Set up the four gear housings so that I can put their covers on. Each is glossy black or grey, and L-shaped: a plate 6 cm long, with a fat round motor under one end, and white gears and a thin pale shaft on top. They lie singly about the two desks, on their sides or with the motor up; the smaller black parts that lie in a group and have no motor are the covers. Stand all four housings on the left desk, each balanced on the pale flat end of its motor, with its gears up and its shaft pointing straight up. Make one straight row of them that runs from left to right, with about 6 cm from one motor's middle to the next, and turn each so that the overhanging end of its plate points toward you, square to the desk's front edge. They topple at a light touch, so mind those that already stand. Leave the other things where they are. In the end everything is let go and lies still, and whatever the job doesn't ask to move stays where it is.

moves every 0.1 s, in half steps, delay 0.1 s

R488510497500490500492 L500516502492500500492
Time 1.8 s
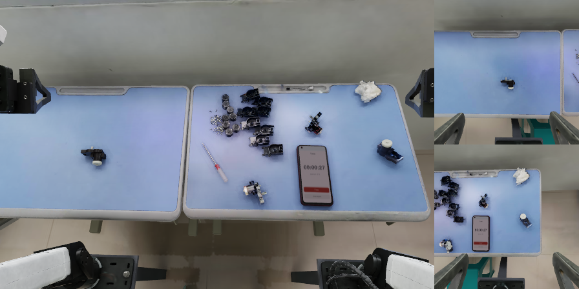C566 R585604317500589545600501498094 L408603322500589546600501499094

R476520495502482502492 L500532504484500499492
R442542491508452504495 L500582506460498500495
R408552491520424507500 L498624504438496501500
R382554491528404508500 L500652498422496502500
R374552497534394508500 L498656492416496503500
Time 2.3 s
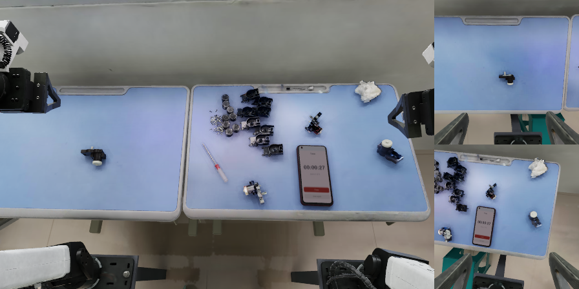C566 R578615314489591541598504518086 L408615325501596529600499499086

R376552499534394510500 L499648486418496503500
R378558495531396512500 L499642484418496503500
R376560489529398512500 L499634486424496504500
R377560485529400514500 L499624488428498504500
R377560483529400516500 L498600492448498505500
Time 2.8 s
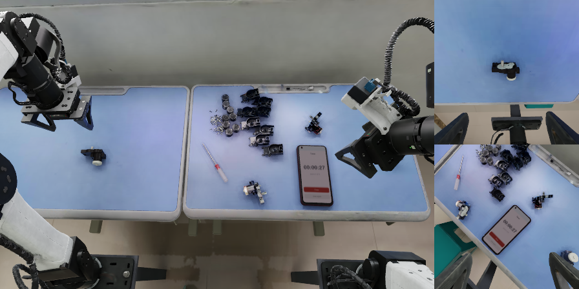C566 R556632309460586532569506572086 L408648328502598479600498501086

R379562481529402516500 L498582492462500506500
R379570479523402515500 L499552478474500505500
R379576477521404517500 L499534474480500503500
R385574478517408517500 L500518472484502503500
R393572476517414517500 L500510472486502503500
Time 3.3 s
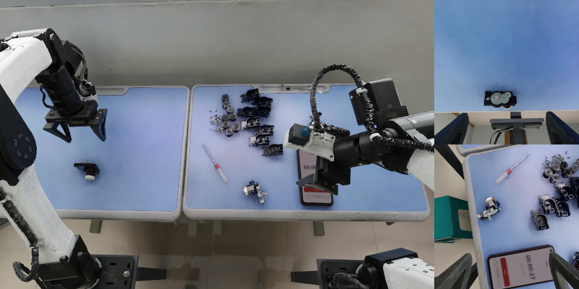C566 R535649304442581508516501599086 L408663329502593463600498502086

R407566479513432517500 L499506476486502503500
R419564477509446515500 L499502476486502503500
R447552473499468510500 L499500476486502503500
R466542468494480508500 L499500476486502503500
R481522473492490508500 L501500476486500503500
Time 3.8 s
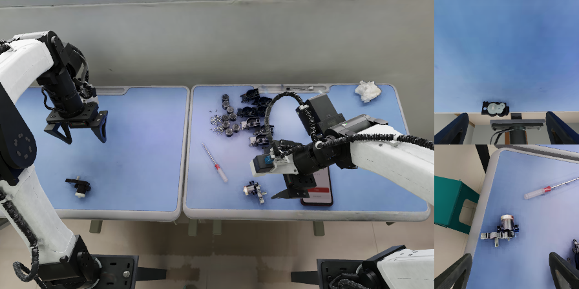C566 R521664301440580490480498598086 L408664328502593463600499502086

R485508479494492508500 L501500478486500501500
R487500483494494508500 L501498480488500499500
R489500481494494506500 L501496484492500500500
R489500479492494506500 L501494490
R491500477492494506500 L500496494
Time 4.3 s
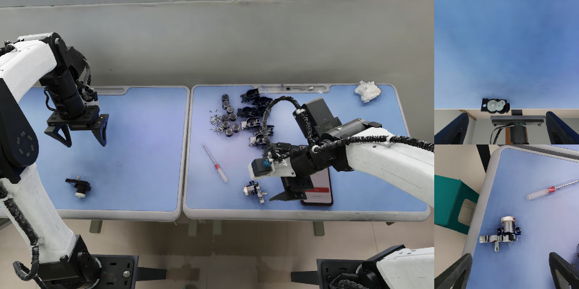C566 R521665300440579490479497598086 L408664326501591458600500501086

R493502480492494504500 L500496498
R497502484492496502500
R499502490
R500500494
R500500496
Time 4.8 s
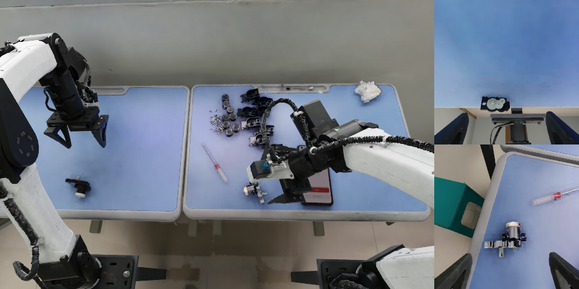C566 R519665298438577486477499597086 L408664325501590457600500501086

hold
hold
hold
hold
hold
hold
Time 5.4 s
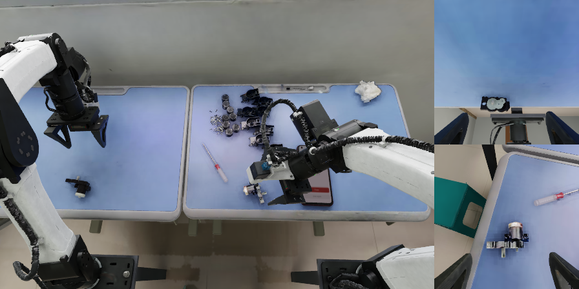C566 R519666298438577485477500597086 L408664325501590457600500501086

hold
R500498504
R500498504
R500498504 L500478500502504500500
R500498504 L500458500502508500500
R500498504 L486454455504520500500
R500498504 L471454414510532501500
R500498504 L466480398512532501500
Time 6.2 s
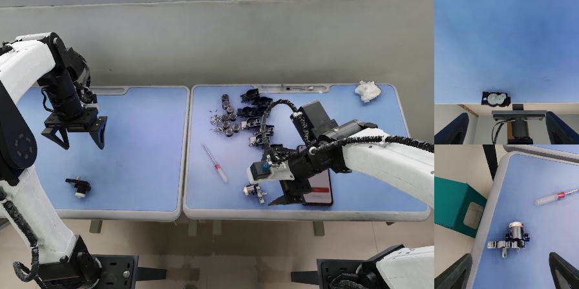C566 R519666298439577485477500597086 L408661320499589455600500497086

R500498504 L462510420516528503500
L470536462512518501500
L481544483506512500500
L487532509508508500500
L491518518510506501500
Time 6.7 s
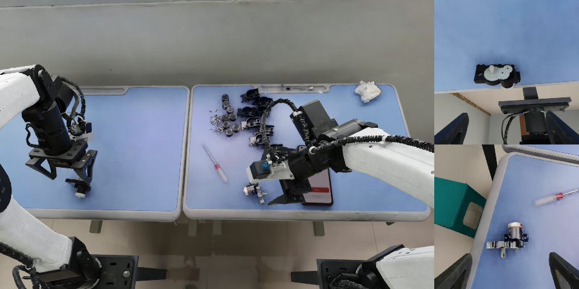C566 R519665298438577485477500597086 L405662301495589454599498486086

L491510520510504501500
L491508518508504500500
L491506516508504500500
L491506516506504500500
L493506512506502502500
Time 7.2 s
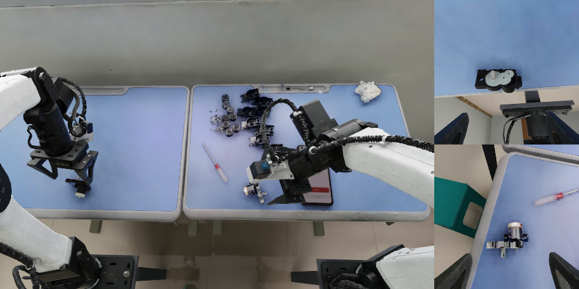C566 R519665298438577485477500597086 L405663303495590456599499485086

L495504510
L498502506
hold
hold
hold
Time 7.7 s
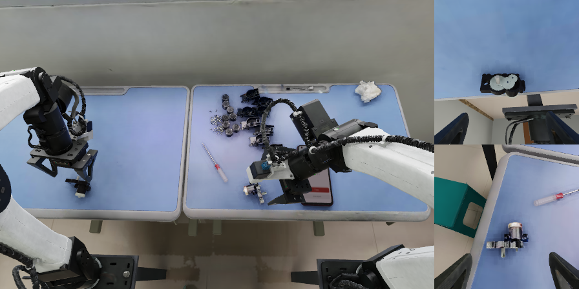C566 R519665298438577485477500597086 L404664304493591458599500484086

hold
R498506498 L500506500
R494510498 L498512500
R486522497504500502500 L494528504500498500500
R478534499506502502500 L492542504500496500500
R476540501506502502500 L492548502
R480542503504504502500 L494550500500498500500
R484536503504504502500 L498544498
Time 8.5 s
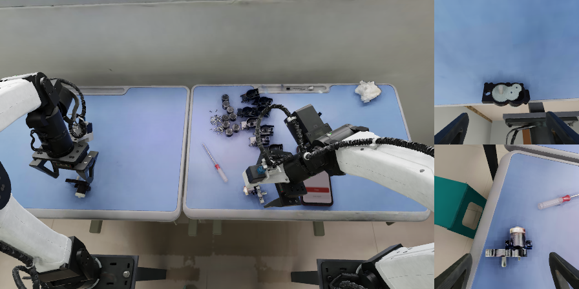C566 R517669297438577485475500597086 L403668304494591460599501486086

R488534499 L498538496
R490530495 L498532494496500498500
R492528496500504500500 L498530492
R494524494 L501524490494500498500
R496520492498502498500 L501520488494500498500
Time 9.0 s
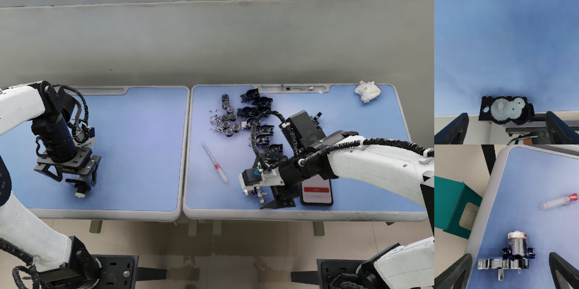C566 R515673297438577485476499597086 L402673304494592461599501486086

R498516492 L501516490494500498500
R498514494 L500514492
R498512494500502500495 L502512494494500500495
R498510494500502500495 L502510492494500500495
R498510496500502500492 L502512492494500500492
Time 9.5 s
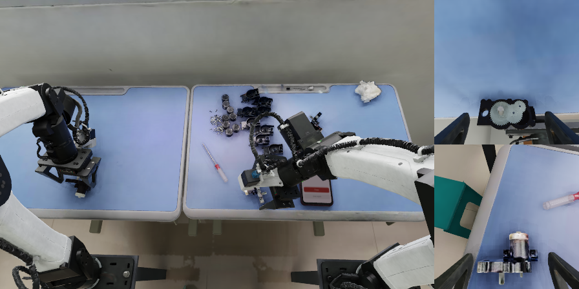C566 R515675297439577485476500597083 L402673303494592460599500485083

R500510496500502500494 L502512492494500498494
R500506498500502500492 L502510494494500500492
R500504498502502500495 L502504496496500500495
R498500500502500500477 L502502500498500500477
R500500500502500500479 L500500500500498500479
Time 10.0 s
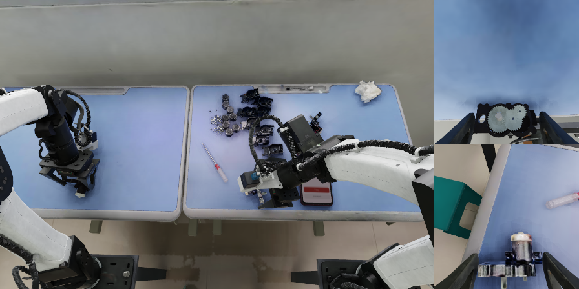C566 R515676296439578485477500597062 L402675302494591458599500485061

R500498502500500500489 L500498500500498500490
R500496502500500500491 L500498500500500500491
R500496502500500500491 L500498500500500500491
R500496502500500500491 L500498500500500500491
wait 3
R500496502
R500496504
R500496504
R498496504
R498496502
R500498502
R500498502
hold
R500488502 L500488500
R500478500 L500478500
R496448504500514500490 L500450504510488509490
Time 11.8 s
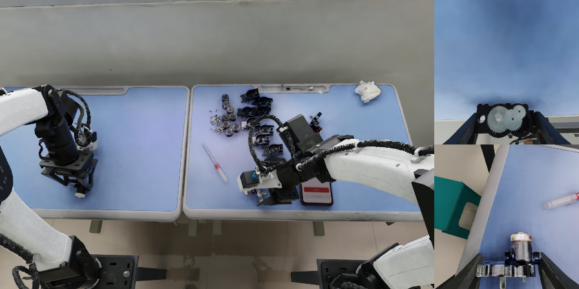C566 R515675296439578486477500597061 L402675302494590458599500485061

R494418508500530500490 L498422506519476519490
R450402527502568504490 L488414529546452537490
R409404545501600510490 L479416553567432554490
R386440538496616508490 L474434567575422558490
R386468540496624508490 L472454575577420560490
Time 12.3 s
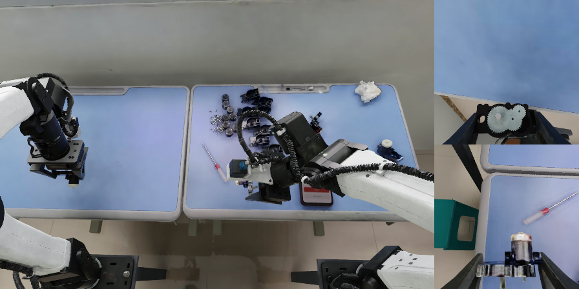C566 R506662297438578503503498600061 L401663306485596475598517509061

R394486542498628504490 L468468578579418558490
R397492548502630502490 L465470582583418561490
R401494551506628498490 L465468584587418561490
R407492545510624497490 L463464586589418563490
R416494539512616497490 L461464582591418563490
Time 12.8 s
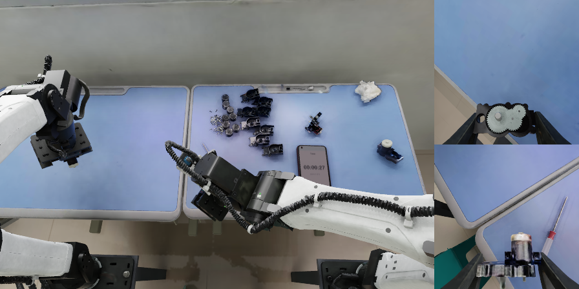C566 R481661296455582535561500580061 L398659317456590499573536558061

R422498534514608497490 L460468576589420565490
R428514532512588503490 L462476570585422565490
R430526530512570507490 L464472570585424565490
R459544526512546507490 L469474584585432561490
R475552521512526507490 L473480589583440559490
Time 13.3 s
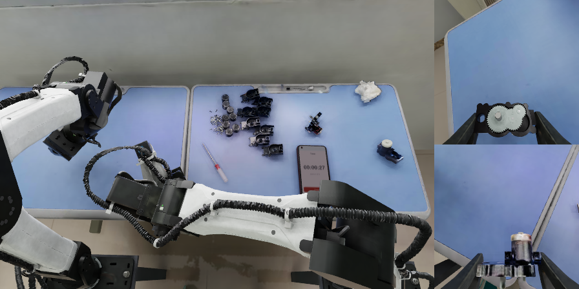C566 R458661300475580554591501541061 L394659327425566503526526593061

R497556514512516503490 L478502569562460543490
R499552512512510503490 L485522551540478528490
R501554510512508501490 L490524528525490517490
R506556508510506497490 L495524526519496511490
R508548508510506497490 L495520524518500509490
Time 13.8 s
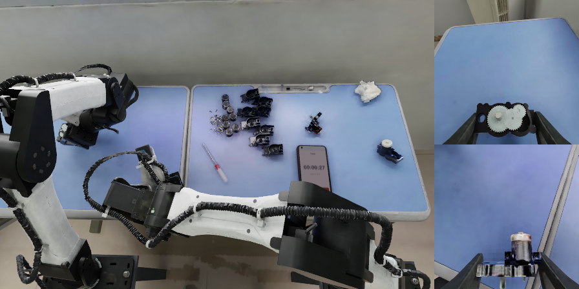C566 R456668301478580556594502535061 L391665336414551499503506600061

R510540507510506497490 L495518520516500509490
R508532506510506497490 L495518514511500511490
R506528508510506499490 L494520508507500510490
R506526508510506499490 L494516506505502510490
R504524508510506499490 L494508504505502510490
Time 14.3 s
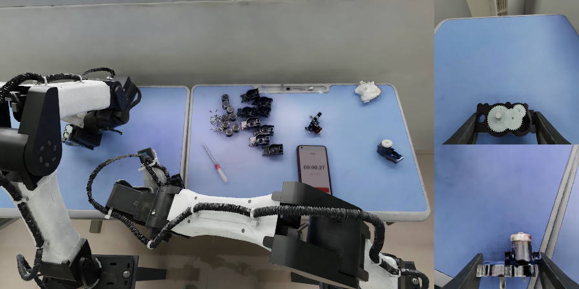C566 R457671301479581555594501534061 L392670338414551500502503600061

R506524508510506499490 L494502506505502510490
R506524506510504499490 L494500506505502510490
R506522504508504498490 L494500506504502508490
R504512504506502498490 L494500506504502508490
R498500504 L494500506504502508490
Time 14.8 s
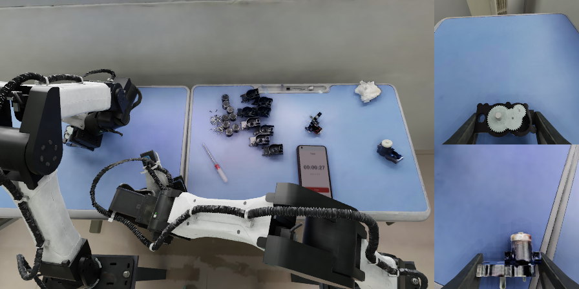C566 R458674301481579558594499533061 L391670337414551500502503600061

R498496504 L496500506504502508490
L496500506504502508490
L496498504502500506490
hold
hold
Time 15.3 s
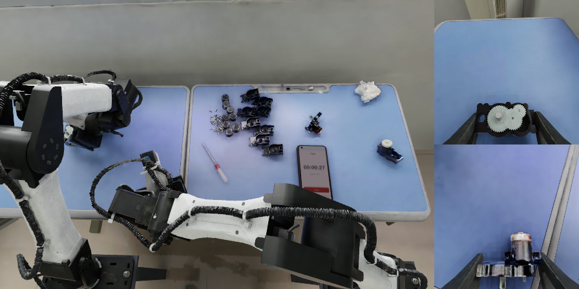C566 R457674302480578560595499532061 L391670338412548502503502600060

hold
hold
R502500498500500500532 L502498500502500500532
R502500498500500500532 L502500500502500500532
R502500498500500500521 L502500500500500500521
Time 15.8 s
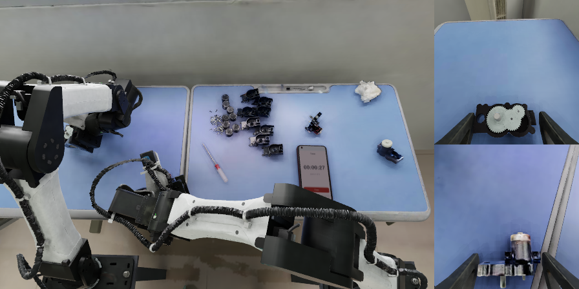C566 R457674302480578560595499532091 L390670338412547502502501600091

hold
hold
hold
R500492498
R500486496
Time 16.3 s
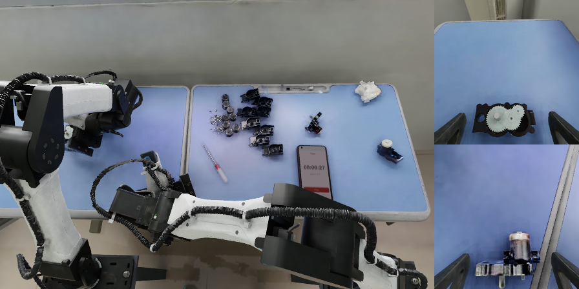C566 R458674302481578560595498532091 L391670338412547502503501600092

R509464488498500496500
R517446481496500492500
R537406474489492485495
R550364473481486483495
R580360504471478488500 L504494500
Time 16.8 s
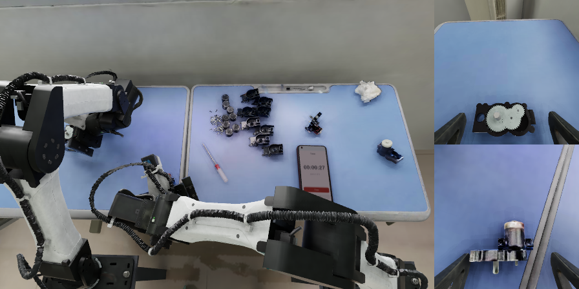C566 R461672299486581557594493534088 L391670338412547502503501600092

R606378536464470492500 L506488500
R649434562459468484500 L516468495
R676484572456466471500 L525450491494500500500
R677510558452462467500 L553430485496514498500
R670510541450456469500 L577414480500526494500
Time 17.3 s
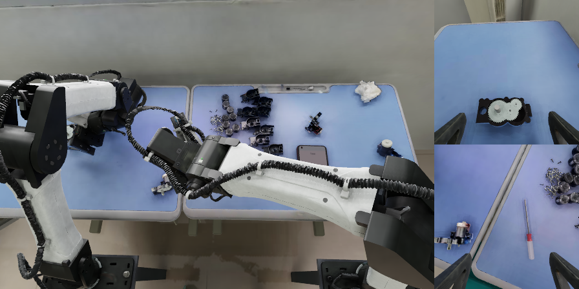C566 R484656311487590541590493543087 L394668338411546502504503600092

R666496535449456475500 L603422454503546490494
R664486535449456479500 L616440428503560486494
R664482535449458481500 L618472402495566488500
R656476537449458483500 L619492404493568486500
R650482542449458485500 L617502404493568488500
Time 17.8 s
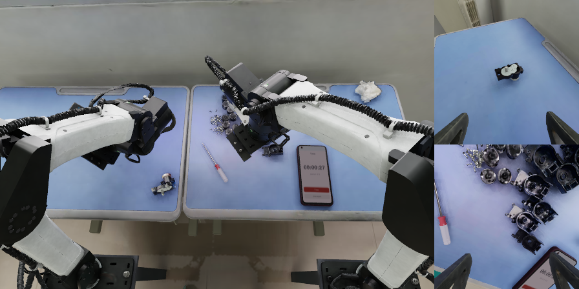C566 R519659327501599515582490556087 L416656326419548534540504592087

R650496538445460483500 L613504404493568486500
R644504538447462485500 L613504404493568486500
R634502541453466487500 L613504404493566486500
R608510538464472494500 L609506408493562486500
R590520535476478497500 L603510412493556484500
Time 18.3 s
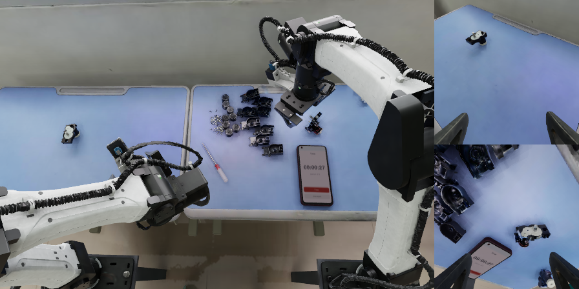C566 R547660345512599496573495568087 L444656308450553569582503557087

R556526503480486499500 L582522430493542484500
R531526486482490501500 L567532448493532486500
R511514479486494503500 L527540475492514492500
R505510478486494503500 L500544496494504498500
R505508480488496503500 L490534501494500500500
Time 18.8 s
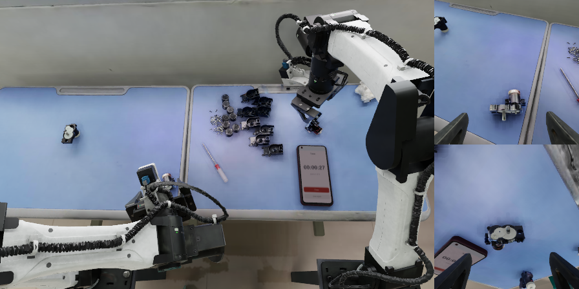C566 R557665349515599491569497572087 L459660297473556579595500533087

R505506482490496503500 L494522500494500498500
R505506482490498503500 L500512500494500496500
R505504484490498503500 L498510500494498496500
R503502486490498503500 L496510500494498498500
R501502486492498504500 L496510500494498498500
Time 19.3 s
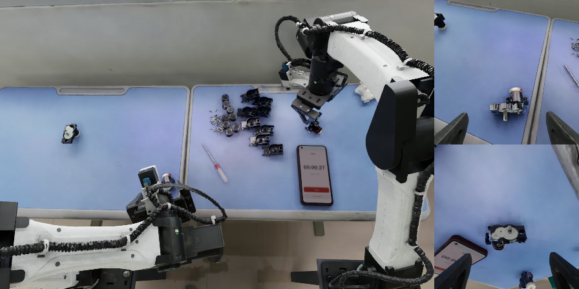C566 R557666348515598490568497573087 L458662297473556578595501532087

R499500486492500504500 L496508500
R501496490494500502500 L498506498
R500496492
R500496496
hold
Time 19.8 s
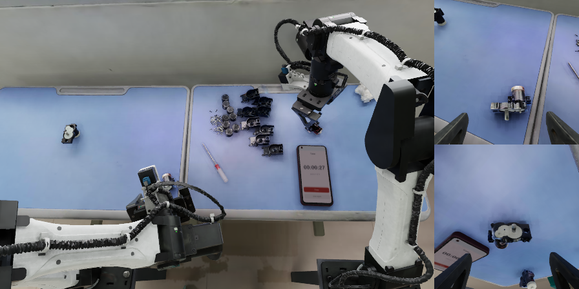C566 R557666346515598486567500574087 L458663297473558577594501533087

R500496504
R500496506
R498498506
R498498504
hold
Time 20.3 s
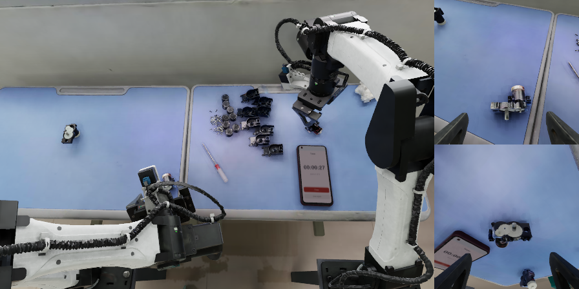C566 R557666347514598486568501574087 L458664297473558577594501533087

hold
hold
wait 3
R500506498500502500500 L500504504
R502512498500504500500 L502510508
R502526498502506500500 L509524519502502498500
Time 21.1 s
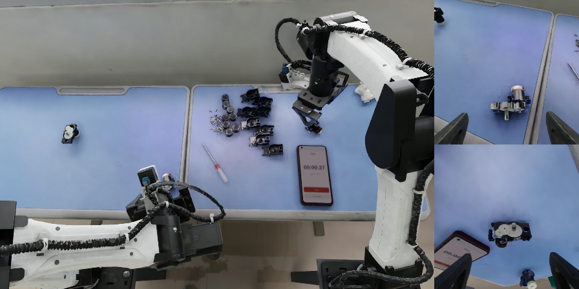C566 R557666347514598486568501574087 L458664297473558577594501533087

R504540498504508502500 L517534527502504494500
R504548500504508502500 L518540529502504494500
R504544508508508502500 L519540527502504496500
R501536514510508503500 L515536521
R501534510508506500500 L509532519502504502500
